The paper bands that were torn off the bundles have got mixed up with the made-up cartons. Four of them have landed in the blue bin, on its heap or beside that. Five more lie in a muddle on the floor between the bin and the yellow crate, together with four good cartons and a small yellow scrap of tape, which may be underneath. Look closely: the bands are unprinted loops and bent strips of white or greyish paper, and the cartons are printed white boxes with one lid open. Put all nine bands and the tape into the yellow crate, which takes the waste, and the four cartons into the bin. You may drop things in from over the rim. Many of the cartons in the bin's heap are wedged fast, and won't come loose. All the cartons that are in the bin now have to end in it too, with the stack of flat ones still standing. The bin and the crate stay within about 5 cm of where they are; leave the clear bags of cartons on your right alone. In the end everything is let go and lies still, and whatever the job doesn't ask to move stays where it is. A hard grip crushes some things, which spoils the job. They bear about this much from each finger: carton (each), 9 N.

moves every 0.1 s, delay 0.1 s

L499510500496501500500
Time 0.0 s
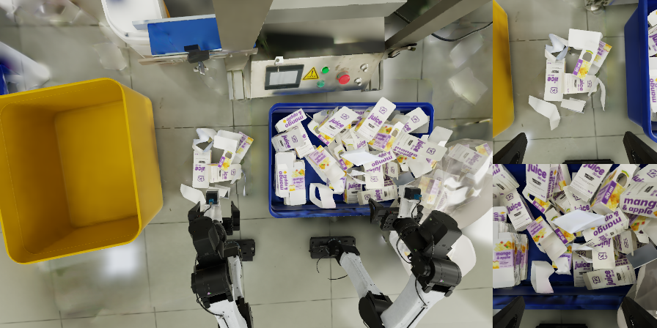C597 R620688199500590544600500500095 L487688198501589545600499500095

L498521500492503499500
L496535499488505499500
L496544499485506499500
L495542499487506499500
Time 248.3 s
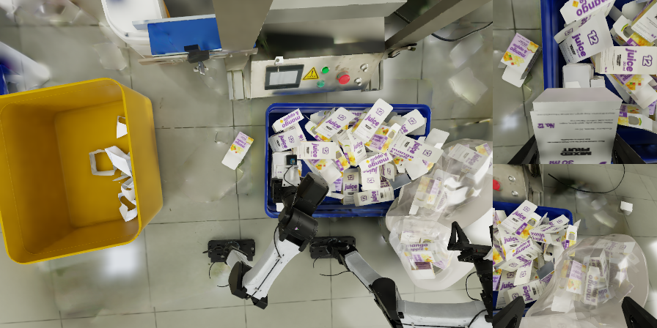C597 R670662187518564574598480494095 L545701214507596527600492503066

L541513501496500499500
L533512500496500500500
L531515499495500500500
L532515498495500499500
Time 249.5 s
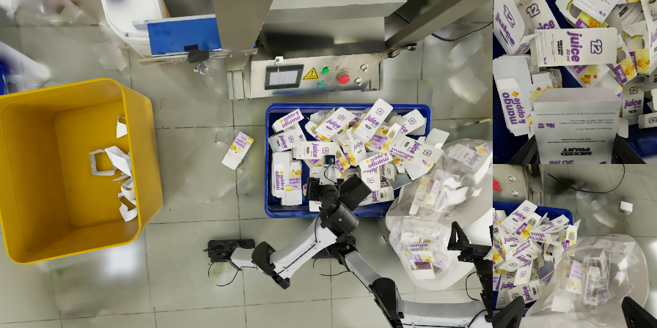C597 R670662187518564574598480494095 L577712210512598518599488496066

L508540499489501505500
L506531500492501504500
L504527500493501504500
L503525500493501503500
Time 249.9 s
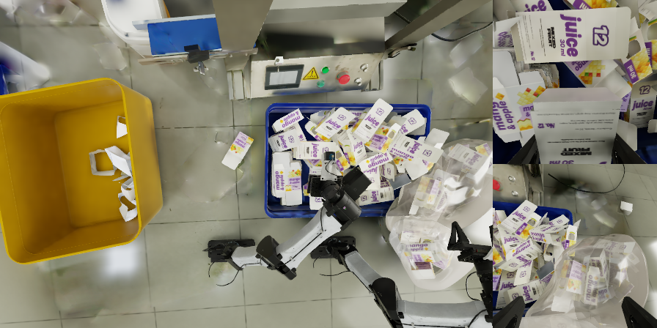C597 R670662187518564574598480494095 L578719211509599512600491497066

L502525500493501503500
L502525499493501504500
L501525499493501504500
L501525499493502504500
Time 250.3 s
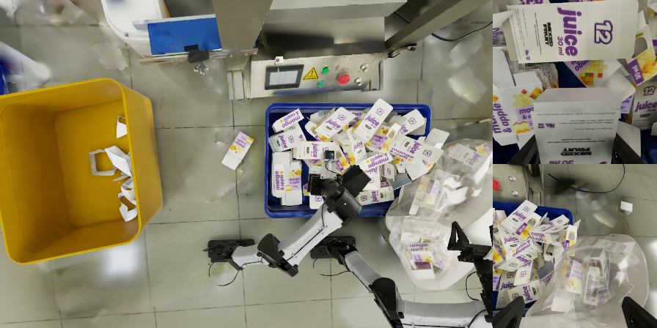C597 R670662187518564574598480494095 L579722211508599509600492497066

L500524498493502504500
L500522498494502504500
L499519498494501503519
L499518498495501503519
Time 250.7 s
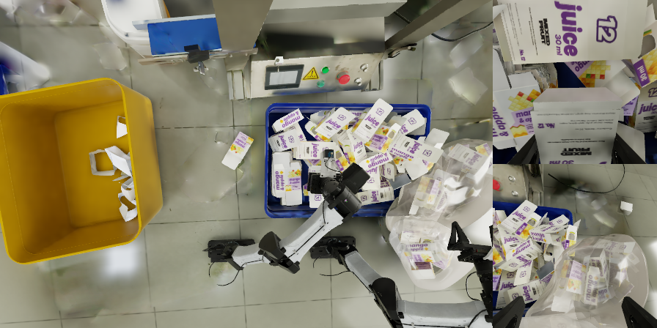C597 R670662187518564574598480494095 L579724211507599507600493496075

L499517498495501503510
L498517499495501503500
L498517499495501503500
L499517499495501503500
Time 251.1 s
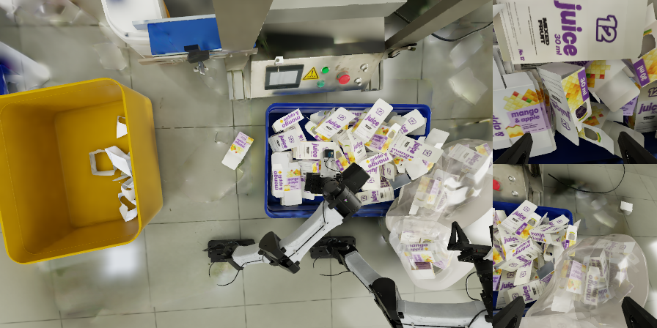C597 R670662187518564574598480494095 L579725210507600507600493496085

L498516499496501503500
L498510499497501502500
L497503499
L497501499
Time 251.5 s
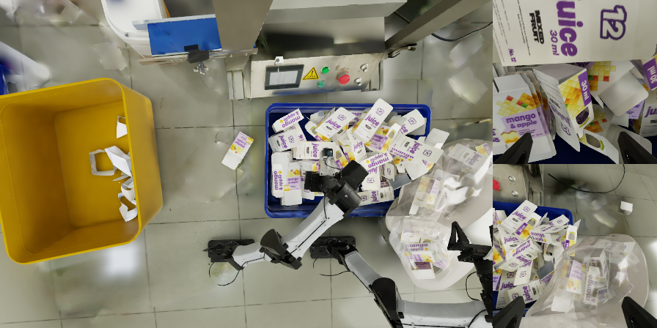C597 R670662187518564574598480494095 L580729210505600504600495495085

L497501499
L498501498
L499500498
hold
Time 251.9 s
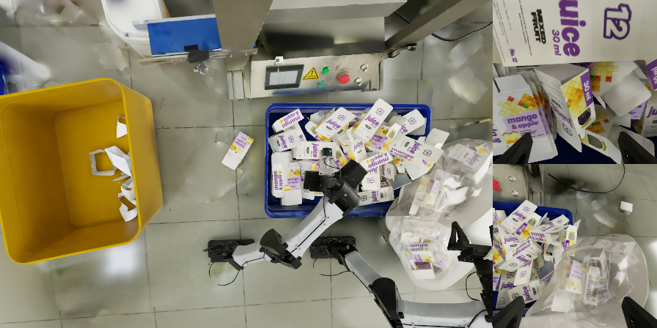C597 R670662187518564574598480494095 L579729210505600503600496495085

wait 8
L500484500504501498500
L500470500507503496500
L493448502512506493500
L486428505517508491500
L474434508517509493500
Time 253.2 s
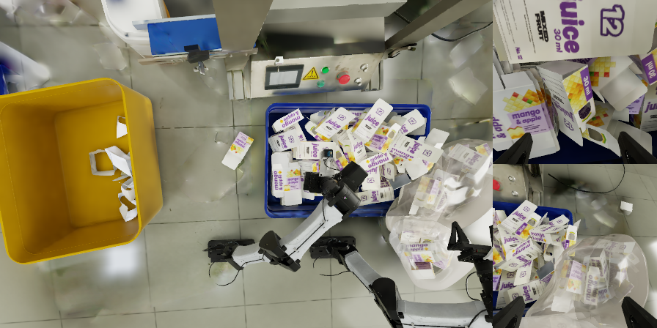C597 R670662187518564574598480494095 L578721210509599507599492491085

L462450513515508496500
L455471515512508500500
L467488514508507502500
L472494516508507502500
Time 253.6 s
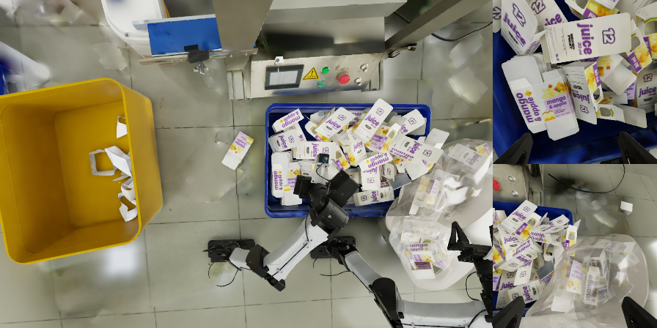C597 R670662187518564574598480494095 L564709211512598515598490485085

L471495517509508501500
L463494516509508500500
L468489517510506499500
L470487518511506498500
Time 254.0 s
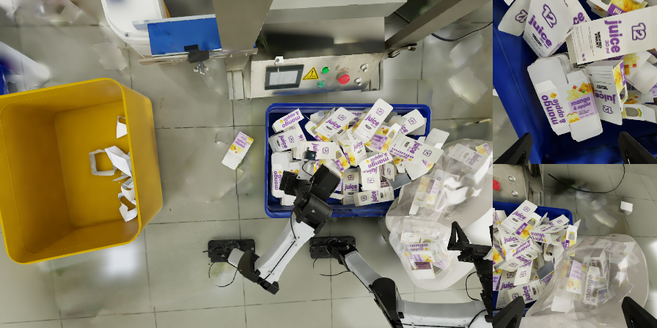C597 R670662187518564574598480494095 L552711214510598516598494481085

L471490517510508498500
L465494517509508499500
L472493516509507499500
L472492516509508498500
